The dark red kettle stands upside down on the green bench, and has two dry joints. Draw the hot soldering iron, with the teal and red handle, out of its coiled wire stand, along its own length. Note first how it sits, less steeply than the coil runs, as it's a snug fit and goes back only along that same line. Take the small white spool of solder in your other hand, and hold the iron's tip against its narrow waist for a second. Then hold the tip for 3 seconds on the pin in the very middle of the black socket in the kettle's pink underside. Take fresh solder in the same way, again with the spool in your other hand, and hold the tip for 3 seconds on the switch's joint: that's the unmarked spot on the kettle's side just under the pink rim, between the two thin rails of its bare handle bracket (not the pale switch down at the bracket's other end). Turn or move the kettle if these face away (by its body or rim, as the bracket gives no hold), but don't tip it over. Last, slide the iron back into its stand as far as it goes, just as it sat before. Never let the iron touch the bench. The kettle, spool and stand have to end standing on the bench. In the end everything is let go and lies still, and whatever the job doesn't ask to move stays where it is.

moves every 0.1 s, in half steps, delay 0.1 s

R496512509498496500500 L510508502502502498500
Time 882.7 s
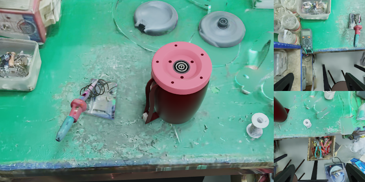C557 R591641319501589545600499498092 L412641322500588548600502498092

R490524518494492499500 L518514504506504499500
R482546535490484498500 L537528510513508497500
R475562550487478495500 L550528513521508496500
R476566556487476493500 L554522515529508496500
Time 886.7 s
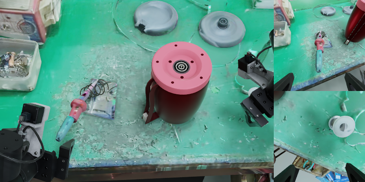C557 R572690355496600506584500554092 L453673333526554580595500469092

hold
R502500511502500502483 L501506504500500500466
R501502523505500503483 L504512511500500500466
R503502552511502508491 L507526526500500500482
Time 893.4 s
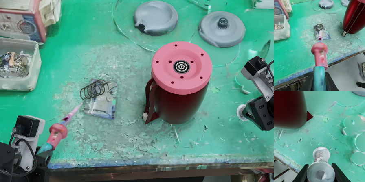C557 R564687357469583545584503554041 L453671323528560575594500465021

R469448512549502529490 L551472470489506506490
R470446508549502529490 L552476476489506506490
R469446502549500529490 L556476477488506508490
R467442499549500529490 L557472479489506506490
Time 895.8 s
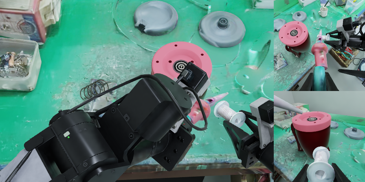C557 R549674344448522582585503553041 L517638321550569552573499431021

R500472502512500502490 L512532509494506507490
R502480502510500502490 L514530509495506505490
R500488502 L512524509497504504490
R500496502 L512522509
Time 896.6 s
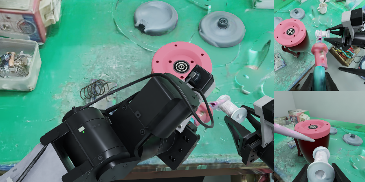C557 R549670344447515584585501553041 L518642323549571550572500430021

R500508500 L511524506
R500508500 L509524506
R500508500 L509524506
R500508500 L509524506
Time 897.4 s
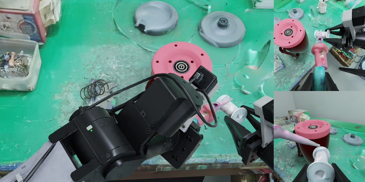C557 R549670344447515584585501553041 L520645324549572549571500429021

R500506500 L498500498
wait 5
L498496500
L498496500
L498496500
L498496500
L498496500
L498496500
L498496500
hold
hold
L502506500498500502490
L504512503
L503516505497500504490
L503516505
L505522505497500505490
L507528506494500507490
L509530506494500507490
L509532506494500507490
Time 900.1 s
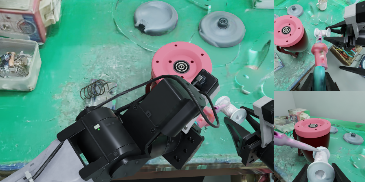C557 R549670344447516583585502553041 L520648324548573548571501429021

L505520503
L505518503
L505518503
L504516503
L502508500
R500496500
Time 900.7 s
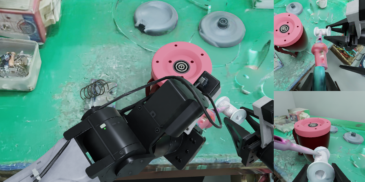C557 R549671344447517583585502553041 L521650325546575548571501429021

R500494500
R500494500
R500494500
R500494500
R500494500
R500494500
R500494500
R500494500
R500494500
R500494500
R500494500
R500496500
R500496500
R500496500
R500496500
R500496500
R500496500
R500496500
R500496500
R500496500
R500496500 L500502500
R500496500
R500496500
R502496500
R500496500
R500496500
R500496500
hold
R500496500
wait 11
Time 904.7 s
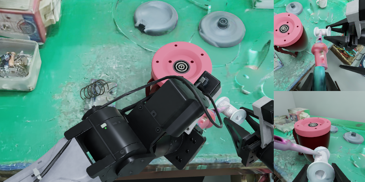C557 R549671344447517583585502553041 L521650325546575547571501429021

hold
hold
hold
hold
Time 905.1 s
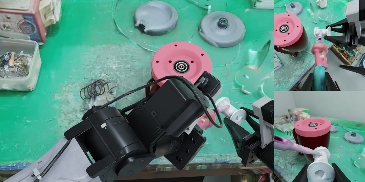C557 R549671344447517583585502553041 L521650325546575547571501429021

hold
hold
hold
hold
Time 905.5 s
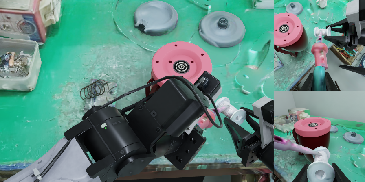C557 R549671344447517583585502553041 L521650325546575547571501429021

L509494506501500496490
L516486512506500491490
L516486512506500491490
L514488509504500493490
R500510500 L511492506
R500516500492500498490 L507494506
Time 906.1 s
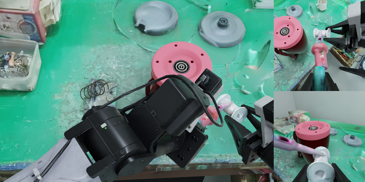C557 R549669344447514584585501553041 L522649325548573549571500429021

R500516500492500498490 L507494506
R500516500492500498490 L507494506
R500516500492500498490 L507494506
R500516500492500498490 L507494506
R500514500494500499490 L505492503
R500510500 L505490503
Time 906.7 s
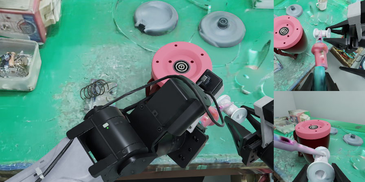C557 R549670344447515584585501553041 L523650326548573548571501429021

R500506502 L504486503
R500506502 L504486503
R502506502 L498468500506500493490
R502504502 L491452496508500489490
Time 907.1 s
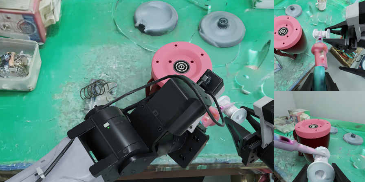C557 R549670344447516583585502553041 L523650326548573548570500429021

R500504502 L475440501509496488490
L460426506511494486490
L438426522511488488490
L422428531508482489490
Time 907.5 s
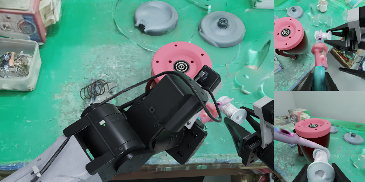C557 R549670344447516583585502553041 L520647328549571550572499431021

L416444538508480493490
L418458540505480497490
L424472533502482498490
L431476526502484500490
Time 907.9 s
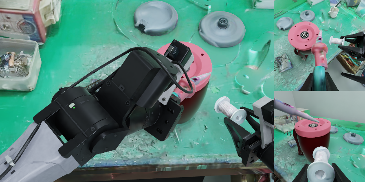C557 R549671344447517583585502553041 L511643337545569556579499438021

L441480516500486500490
L454488507500490502490
L465494501497494504490
L472500498497496505490
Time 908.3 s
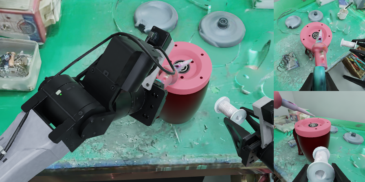C557 R549671344447517583585502553041 L505643343541569559583499444021

L474504497497496505490
L478504495497496505490
L483510494494498507490
L485516495494498507490
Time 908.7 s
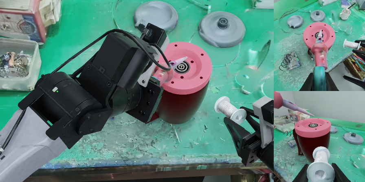C557 R549671344447517583585502553041 L503643344540569560584499446021

L487522495494498509490
L489522496492498509490
L489522496492498509490
L489518494494498507490
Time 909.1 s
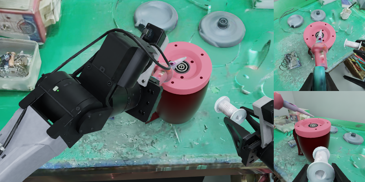C557 R549671344447517583585502553041 L503644344539570560584499446021

L485512493494498507490
L486510491497498505490
L486510491497498505490
L488508491497498505490
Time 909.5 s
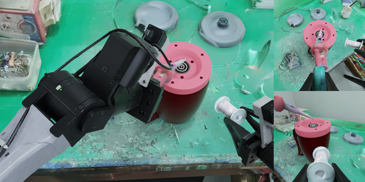C557 R549671344447517583585502553041 L503645344539571559584499446021

L489508492
L491506494
L493502496
L495500497
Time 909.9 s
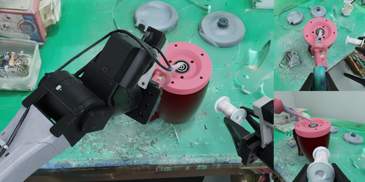C557 R549671344447517583585502553041 L502646344537573558584500446021

L496500497
L496500499
L496498499
L496496499
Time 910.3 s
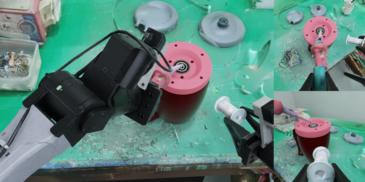C557 R549671344447517583585502553041 L502647343537573557584500446021

L498494500
L498494500
L498492500
L500492500
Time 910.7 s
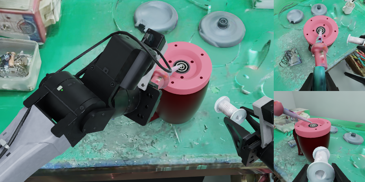C557 R549671344447517583585502553041 L502647343536573558584500446021

L500492500
L500494500
L500496500
L500496500
hold
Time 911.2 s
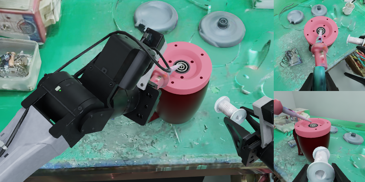C557 R549671344447517583585502553041 L502646343537573558584500446021

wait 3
L504506503
L503512505498500502490
L503514507
L505516507
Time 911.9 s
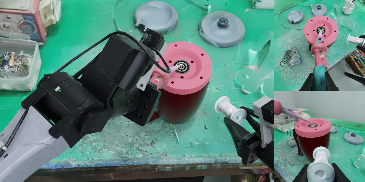C557 R549671344447517583585502553041 L502647343537573558584500446021

L506520509495500503490
L506520509
L508520510
L508520510
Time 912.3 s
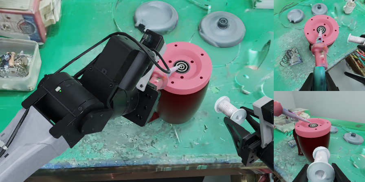C557 R549671344447517583585502553041 L501647343536573557584500446021

L510520510
L510520510
L510520510
L510520510
L508518510
L508518510
L509514508
L507506506
L506504501
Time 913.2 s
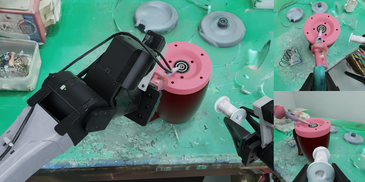C557 R549671344447517583585502553041 L502649344535574557585501447021

L504502501
L504502501
hold
hold
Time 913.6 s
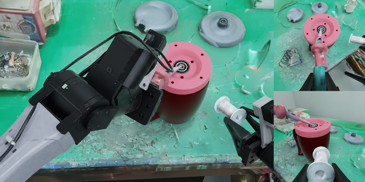C557 R549671344447517583585502553041 L502649345535574557585501447021

hold
hold
hold
hold
hold
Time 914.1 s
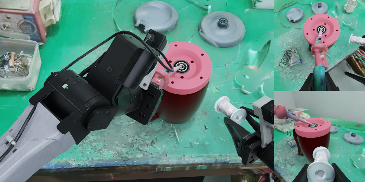C557 R549671344447517583585502553041 L502649345535574557585501447021

hold
hold
hold
hold
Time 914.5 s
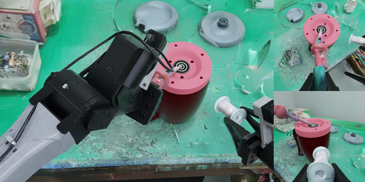C557 R549671344447517583585502553041 L502649345535574557585501447021

hold
hold
hold
hold
